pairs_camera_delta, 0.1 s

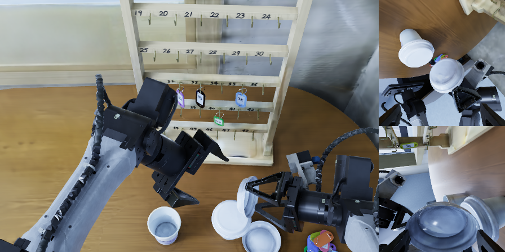R 129 139 851, -89 -8 46, 32 62 72, 79. L 34 97 808, 69 41 60, 56 -82 -8, 93. Camera 947, -2 -51 -86

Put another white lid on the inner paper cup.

R: position x=-16 y=-19 z=-23 rotation rx=+6.1 ry=-7.4 rz=+4.4 grip=-4 | L: position x=+4 y=+0 z=-13 rotation rx=-14.7 ry=-0.6 rz=-8.7 grip=+1
